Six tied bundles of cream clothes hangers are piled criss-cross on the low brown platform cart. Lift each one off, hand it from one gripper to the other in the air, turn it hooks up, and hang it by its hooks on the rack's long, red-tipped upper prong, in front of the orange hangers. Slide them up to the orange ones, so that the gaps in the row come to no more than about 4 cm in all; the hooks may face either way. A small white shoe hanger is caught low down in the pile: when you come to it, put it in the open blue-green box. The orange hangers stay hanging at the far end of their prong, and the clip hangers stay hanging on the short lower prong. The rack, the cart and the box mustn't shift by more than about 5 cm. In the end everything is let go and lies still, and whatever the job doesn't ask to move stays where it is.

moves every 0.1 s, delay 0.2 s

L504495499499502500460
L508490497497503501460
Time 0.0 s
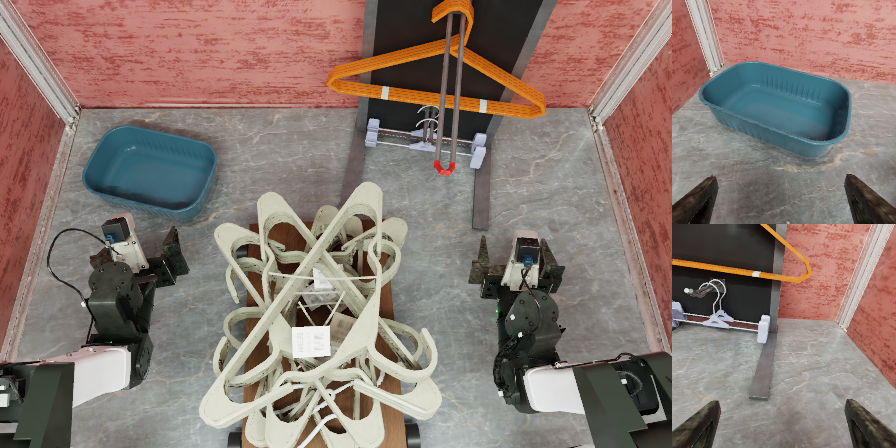C564 R574700342515516598598487487092 L419704347489532594599493514092

L515479495495506502464
L522469495495508502484
L528463493492511503491
L531466489488512504500
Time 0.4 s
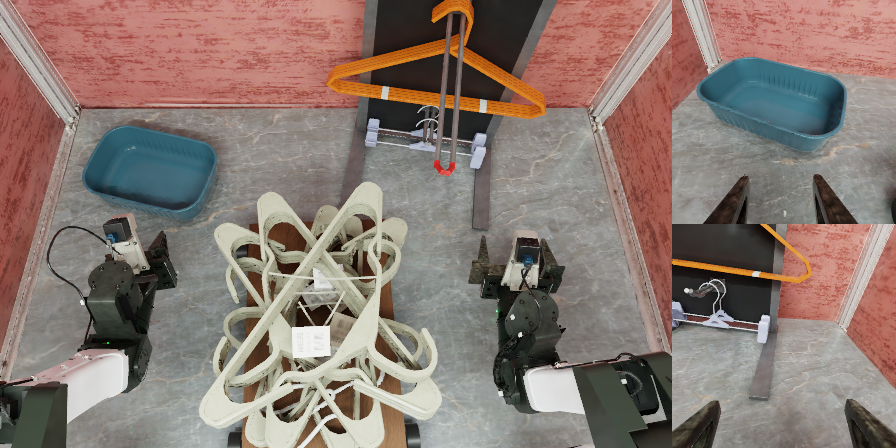C564 R574700342515516598598487487092 L421699345492534594599494511039

L535470482484514505500
L537473477482515506500
L540475471479516507500
L541475467478516507500
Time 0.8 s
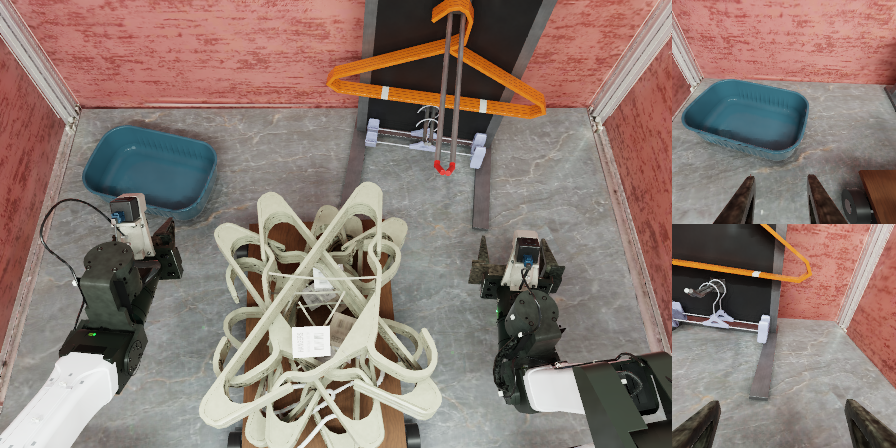C564 R574700342515516598598487487092 L432684343503540592600496498038

L543475462476516508500
L542477458476516508500
L537482458477514508500
L530489460478512508500
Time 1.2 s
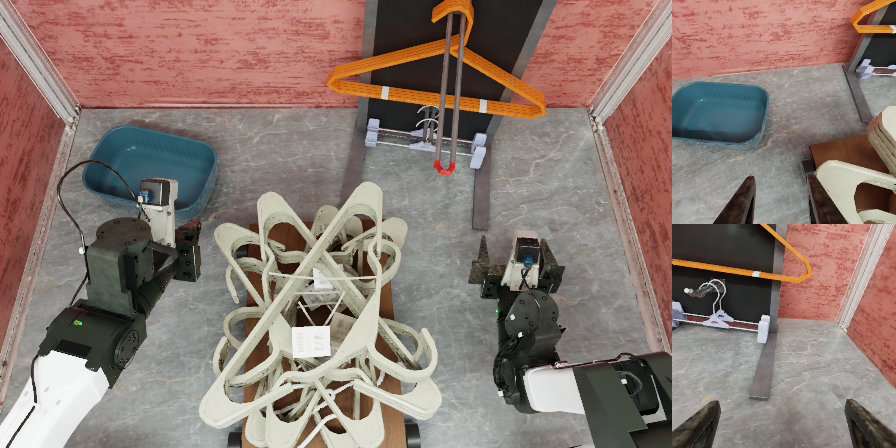C564 R574700342515516598598487487092 L448671336518555582598499480038

L524496465479509509500
L523498466480508509500
L524494466482508508500
L520492470484507507500
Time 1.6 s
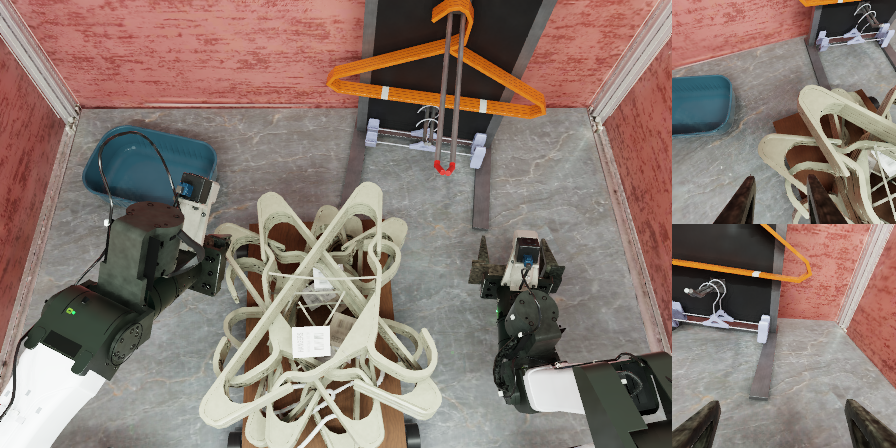C564 R574700342515516598598487487092 L462665325525571566593501463038

L521491470485507507500
L520493471485506507500
L518496473487506506500
L514499476488504506500
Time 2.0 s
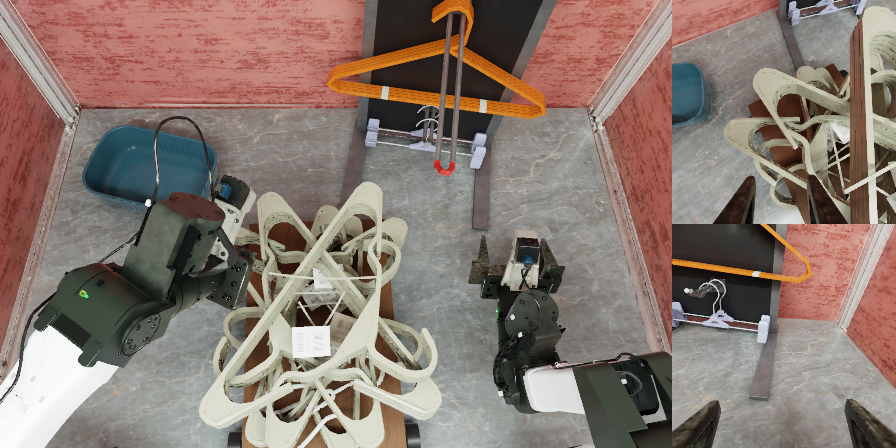C564 R574700342515516598598487487092 L471661318528579554589500455038

L510501479489503505500
L510500481491503505500
L508499484492503504500
L505499488494502503500
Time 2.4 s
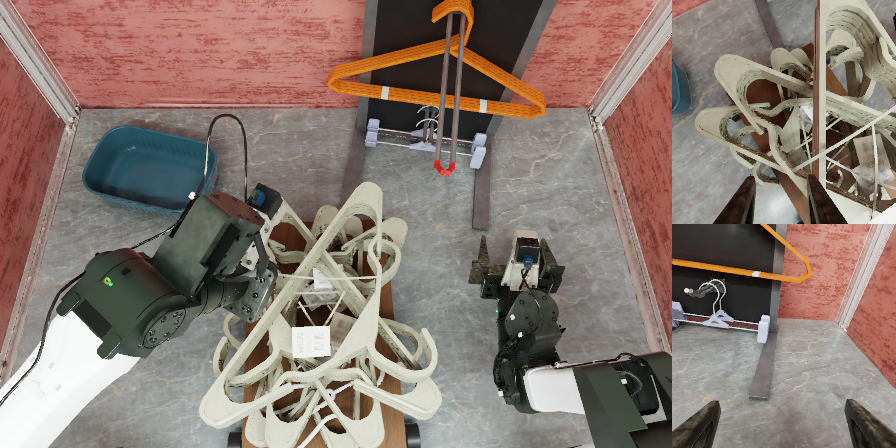C564 R574700342515516598598487487092 L476660312527585544586499450038

L504499490495501502500
L505501490496501502500
L507500490496502502500
L507500492496502501500
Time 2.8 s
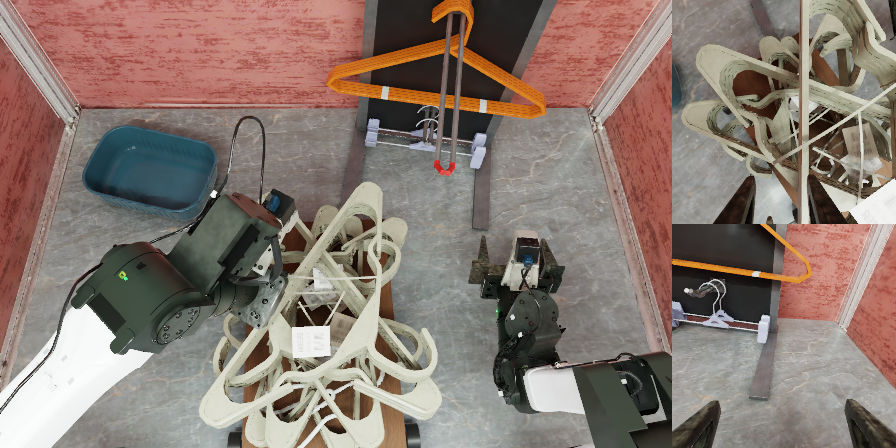C564 R574700342515516598598487487092 L478661310526588540585499448038

L506500493496501501500
L505500493497501501500
L503498494
L502498496
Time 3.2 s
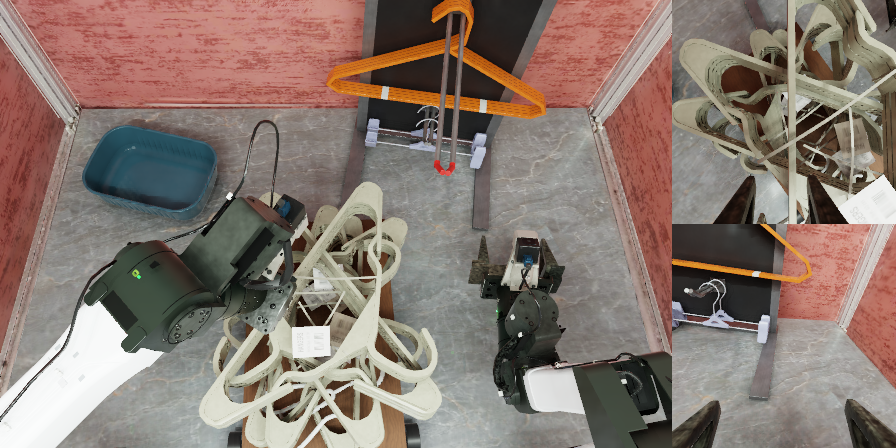C564 R574700342515516598598487487092 L481662308525590537584498446038

L500497497
L500497498
L500497498
L500497498
L500497498
L500497498
L501498498
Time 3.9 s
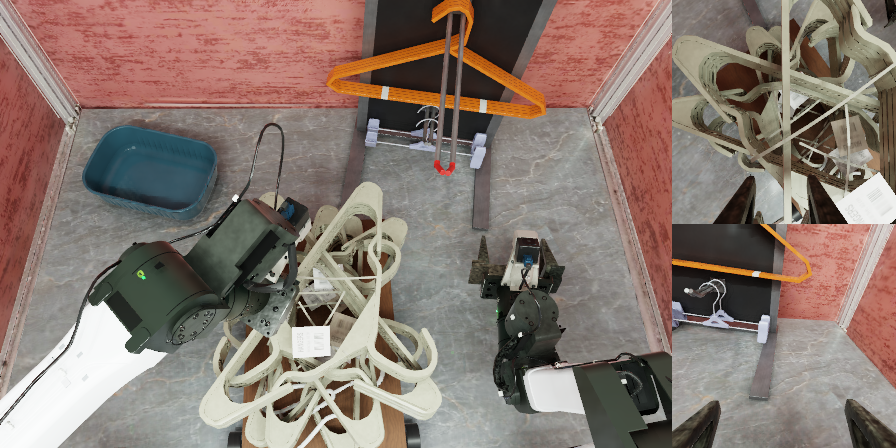C564 R574700342515516598598487487092 L481661307525590536584498446038

hold
hold
hold
hold
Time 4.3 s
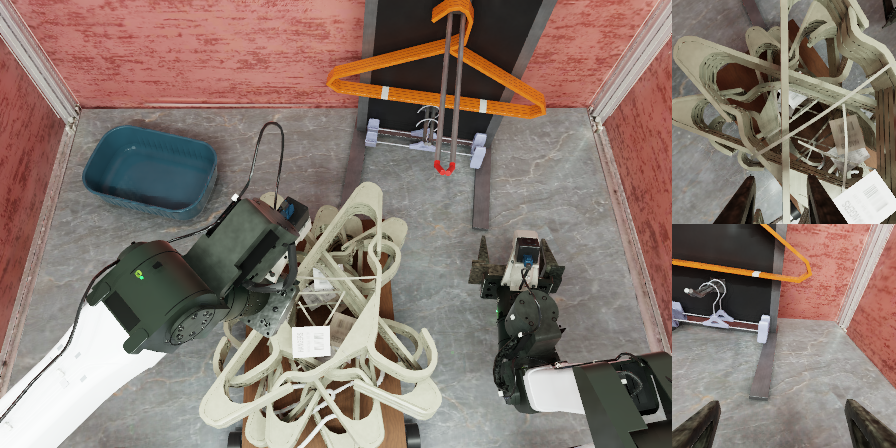C564 R574700342515516598598487487092 L481661307525590536584498446038

hold
R498498500500499499460 L501505501499500501500
R497497501501498498460 L502511502
R495494501502496497476 L503517503498500502500
R493491502502495496500 L503522504497500502500
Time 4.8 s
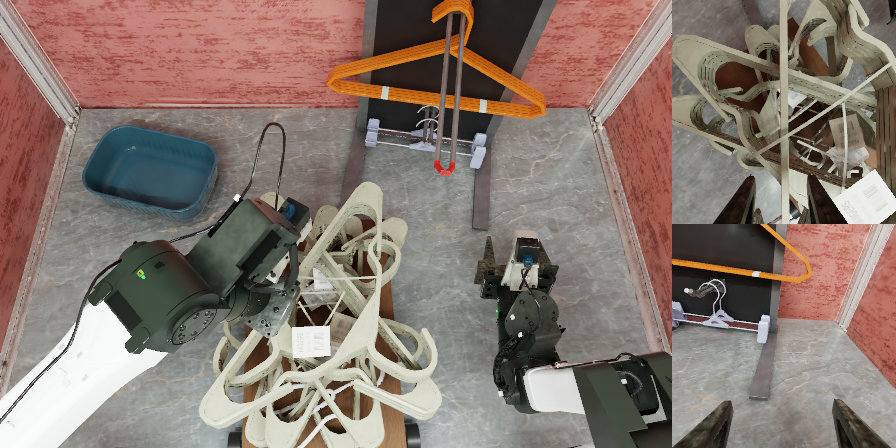C564 R574700342515516598598486487053 L481661307525590535584498446038

R490487502503493495500 L505523506
R488483502505491494500 L506522507
R486480502506490493500 L505519508
R484479502506489492500 L505518509
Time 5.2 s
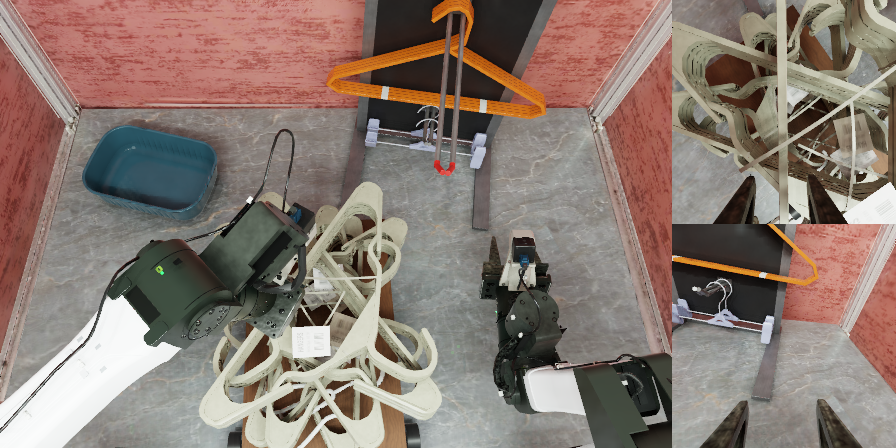C564 R572698342511514598598483492050 L482667307522592532584498446038

R483477502507489492500 L505516510
R482475502508488491500 L505515509
R480475502508487491500 L504511507501500499462
R479473502508487490500 L502508505501500499462
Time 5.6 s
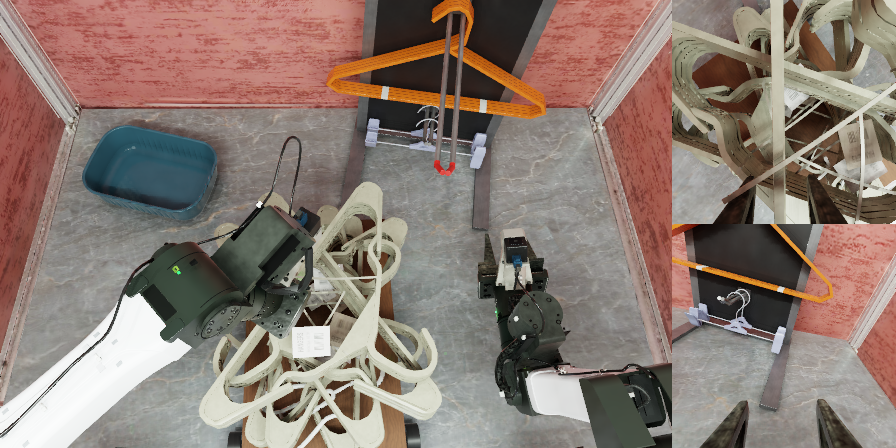C564 R568695342502510599597476501050 L483671308523592532584498446038

R478470502510486490500 L501506504501500500484
R478470502510486490500 L500506504
R478474501509486489500 L500506504
R477473499510485489500 L500506504
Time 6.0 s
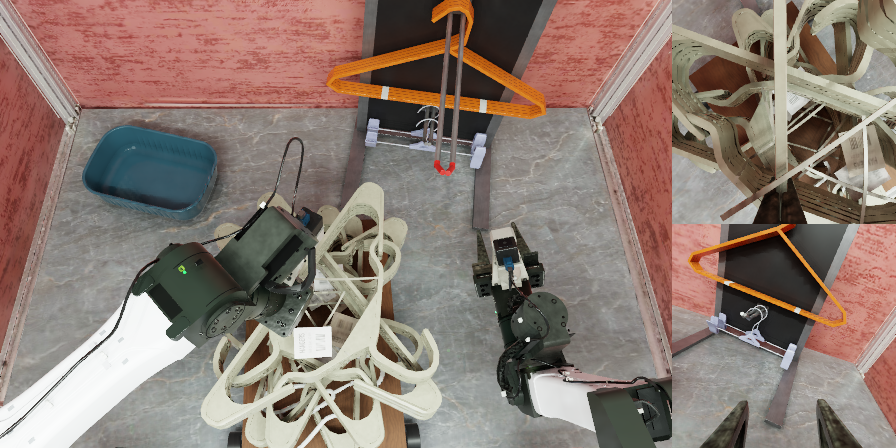C564 R563689342490504599594467511050 L484672309523592532584498446004

R476473498510485489500 L501502503
R476473497510485489500 L501498503
R476473496510485488500 L501490503
R476474496511485488500 L500482504
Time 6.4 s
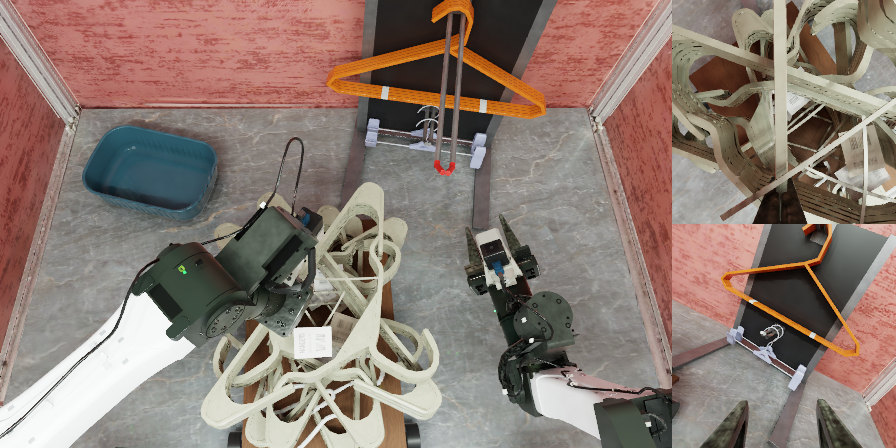C564 R557683342477498597588457520050 L484672309523592532584498446004

R476476494511485488500 L500471503
R476477493510485488500 L499460502
R476475491511485489500 L500459500501500494496
R476474491512485489500 L501464497500499492496
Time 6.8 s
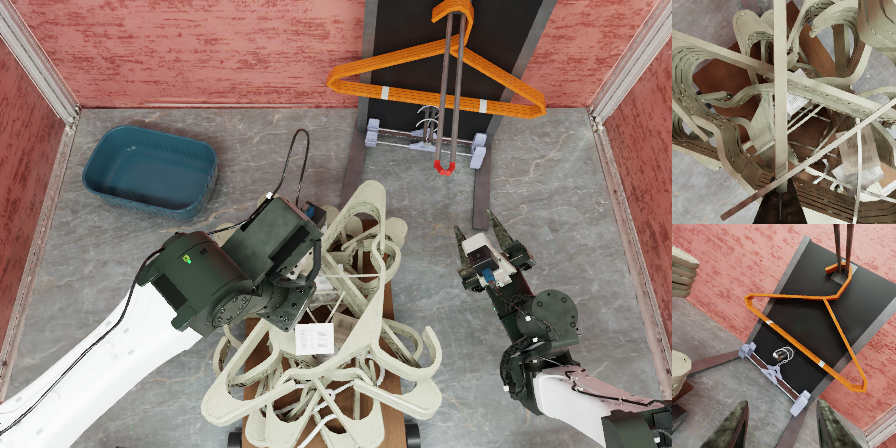C564 R550678340463494593579445528050 L485667310522593531584499446004

R477477490512485489500 L502475494496498489496
R477479489511485489500 L505480492494497486496
R478478487512485489500 L509482492492495482496
R478477486513485489500 L512481492491495478496
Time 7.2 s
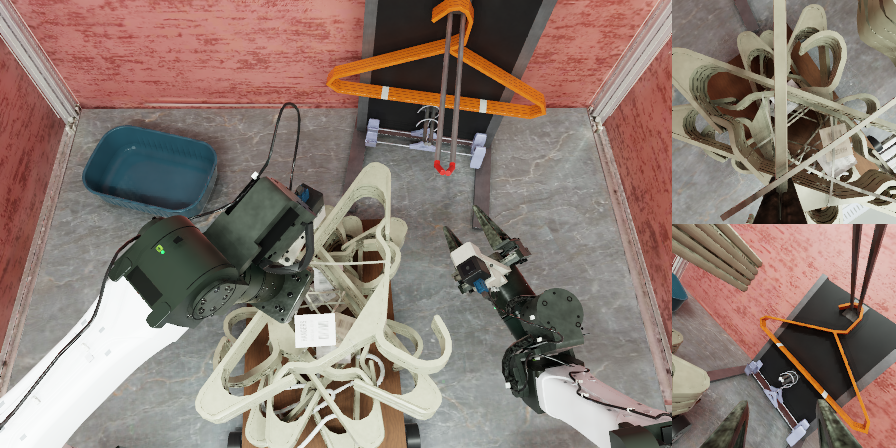C564 R544672338449489585569435532050 L485659309528591529584492447004

R479478485513485489500 L515479491490494475496
R479480485512485490500 L517478490490494472496
R480480484512485490500 L519478489490494470496
R481481483512486490500 L520478488490495469496
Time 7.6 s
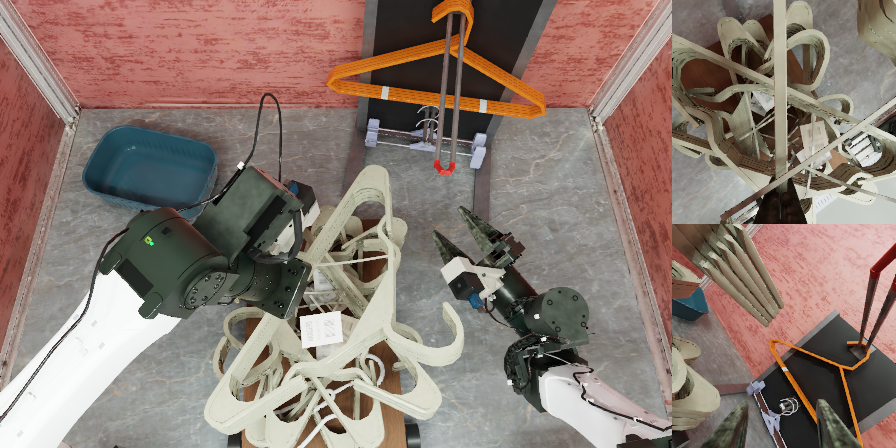C564 R538667334436485575557425533050 L488659307539590520585473455004

R482482482512486490500 L521477490491495468496
R482482481512486491500 L523476492491495467496
R483484482512486491500 L523474493490496467496
R484484481512486491500 L523472494490496466496
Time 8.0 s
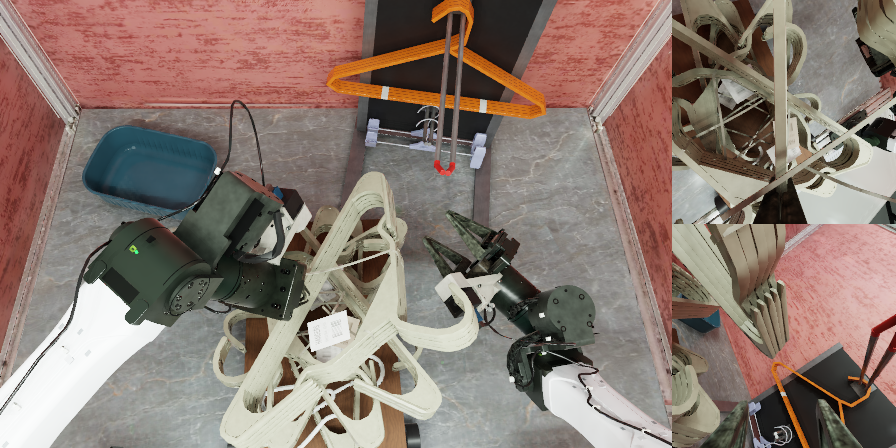C564 R533662329425483564545416531050 L491660303556582511580450468004

R485485481512487492500 L521471495490497466496
R486485480512487492500 L520469495490498466496
R487486481511488492500 L518466496491499466496
R487487481510488493500 L517464497491500466496
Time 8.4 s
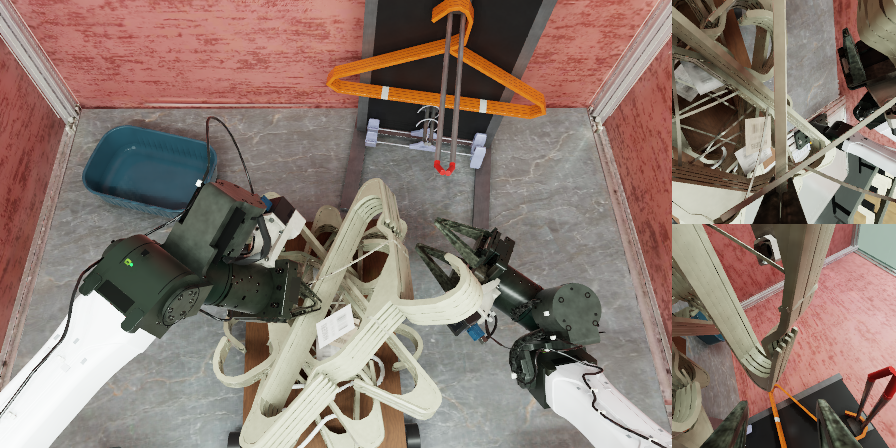C564 R529658324416482552535410526050 L494661301572569504569429485004

R488487482510488493500 L515463497492501467496
R488489482509488493500 L513461497492502467496
R490490483509489494500 L511459497493503469496
R491491484508490495500 L508458497495504471496
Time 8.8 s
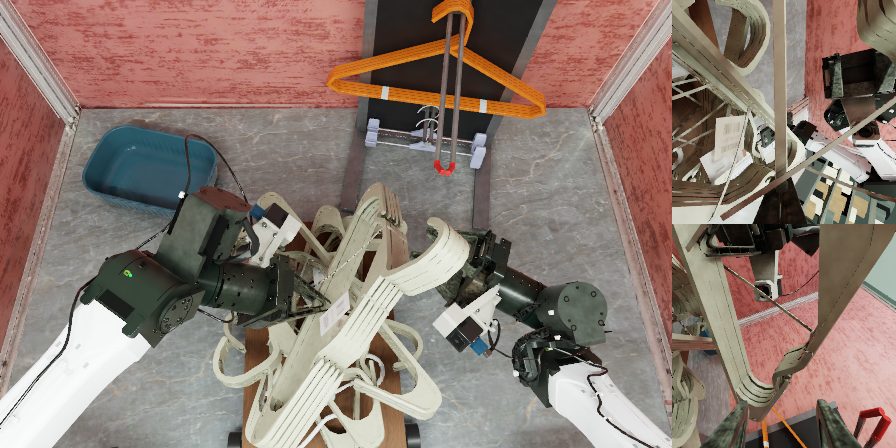C564 R526655319410483541526406519050 L497661301585552499552415502004

R493494488505493496500 L506459497499505476496
R494493490505494497500 L505459496501506478496
R494492490505494497500 L504460496502506479496
R495493492504495498500 L502464496503506481496
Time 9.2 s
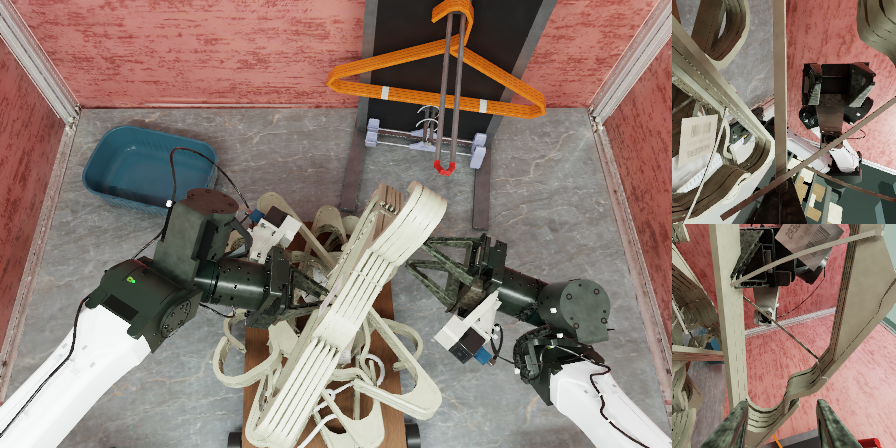C564 R524654315407485532521403515050 L500658302593537495537408514004

R496493493503496498500 L501465496503505483496
R496494493503496498500 L501464496505506484496
R497493494503497498500 L501466496506506486496
R497494496 L500470496507505488496
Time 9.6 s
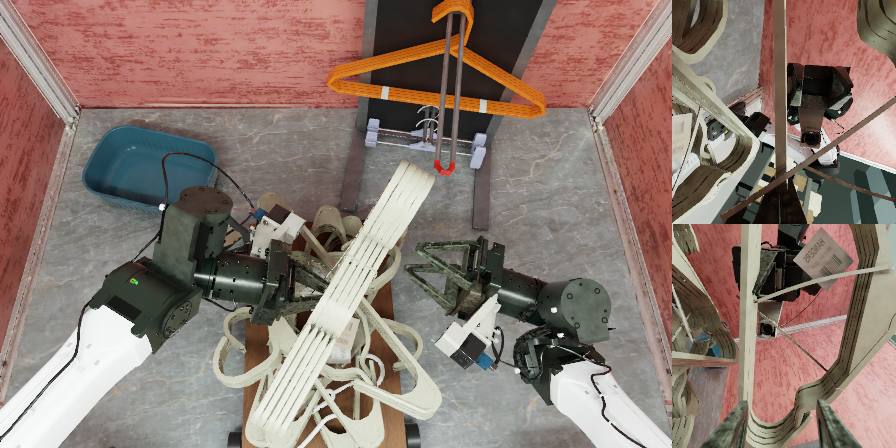C564 R523653313405485528519403512050 L501654303596527493528406519004

R498495498 L499475496507504491496
R498495499 L498479496508504492496
R499495499 L498481496508503493496
R499495499 L498481496508503493496
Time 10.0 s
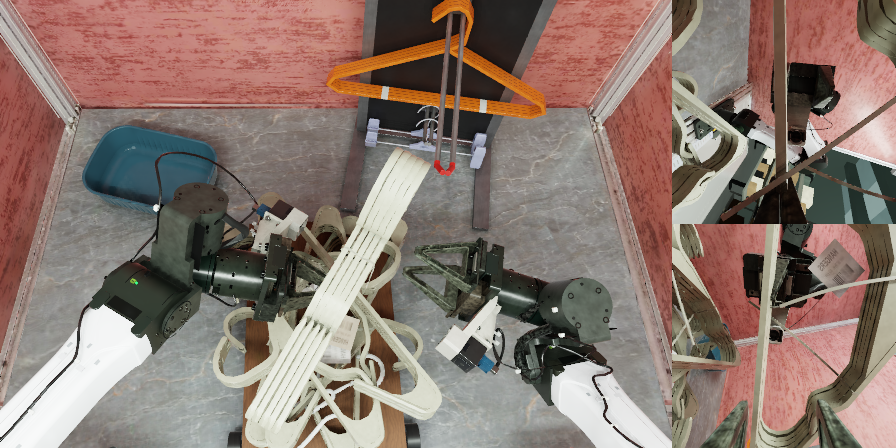C564 R523653313405486526517402511050 L501652302597523491524405520004

R499495499 L498481496508503493496
R499495499 L497482496508503493496
R499495500 L497482496508503493496
R499495500 L497482496508503493496
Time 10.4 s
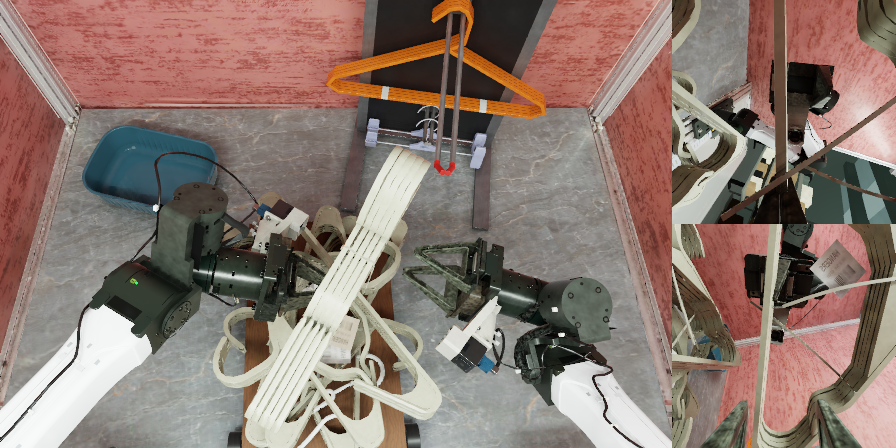C564 R523653313404486526517402511050 L501651303597522491523405520004

R499497500 L497481496508503493496
L497481496509503493496
L497482496509503494496
L497482496509503494496
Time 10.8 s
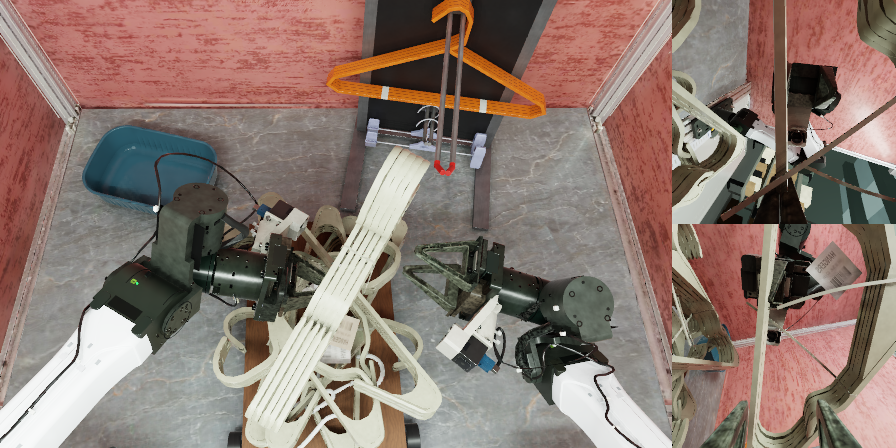C564 R523652313404486526517402511050 L502651303597522491523405520004

L497482496509503494496
L497482496509503494496
L497482496509503494496
L497482496509503494496
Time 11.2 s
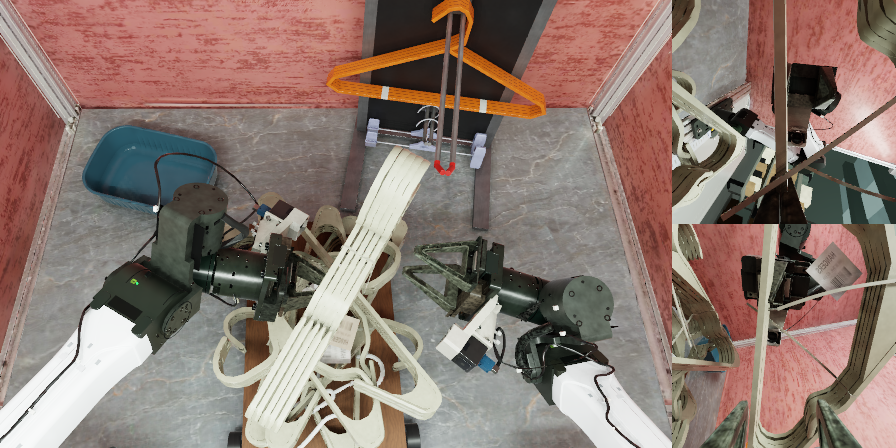C564 R523651312404486526517402511050 L502651303597522491523405520004

L498482496508503494496
L498484496507503495496
L499488496506502496496
L499491498504501497496
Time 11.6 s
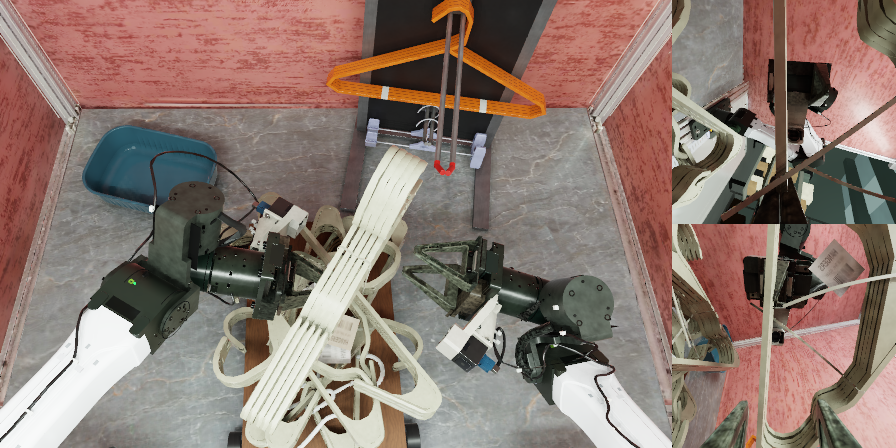C564 R523651312404486526517402511050 L501649302598519490520403516004

L499493499503500498496
L499494499503500498496
L499495499
L499495499
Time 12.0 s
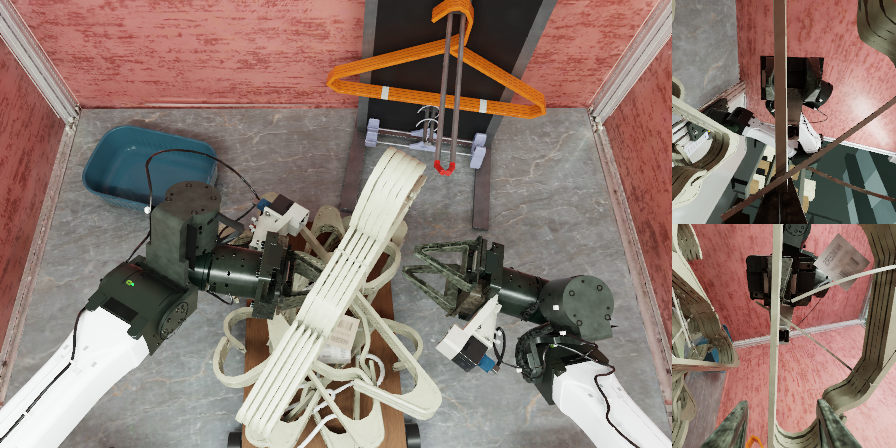C564 R523651312404486526517402511050 L501648302598518489519403514004

L499496499
L499497499
L499497499
R495501502499500501500 L499497499
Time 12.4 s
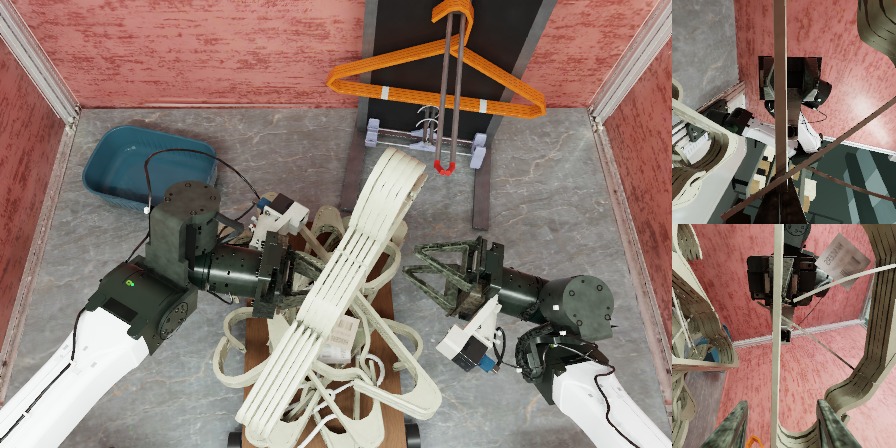C564 R523651312404486526517402511050 L501648302598517489519403513004

R489502503498501501500 L498497498
R482503506497501501500 L498497498
R479504511496503501500 L499497499
R480505515496504501500
R482505516496505501500
